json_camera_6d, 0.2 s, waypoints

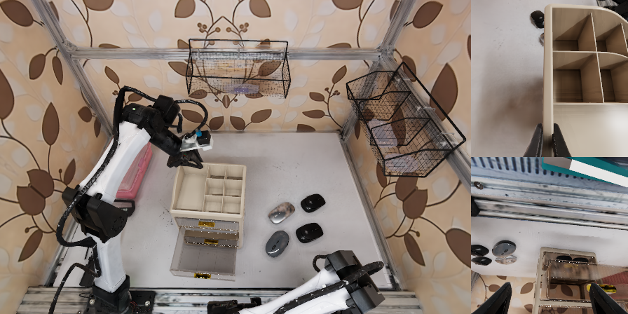R -1 378 634, -1 16 99, -100 8 -2, 80. L -112 22 763, 64 53 56, -8 77 -63, 9. Camera 883, -1 -63 -78
{"right": {"position": [-0.001, 0.378, 0.634], "rotation": [0.084, 0.984, -0.154, -0.996, 0.082, -0.020], "gripper": 0.080}, "left": {"position": [-0.112, 0.022, 0.763], "rotation": [0.765, -0.354, -0.538, -0.085, 0.773, -0.628], "gripper": 0.009}}

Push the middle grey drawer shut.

{"right": {"position": [-0.034, 0.373, 0.641], "rotation": [0.028, 0.992, -0.120, -1.000, 0.027, -0.007], "gripper": 0.075}, "left": {"position": [-0.112, 0.022, 0.763], "rotation": [0.765, -0.354, -0.539, -0.085, 0.773, -0.628], "gripper": 0.003}}
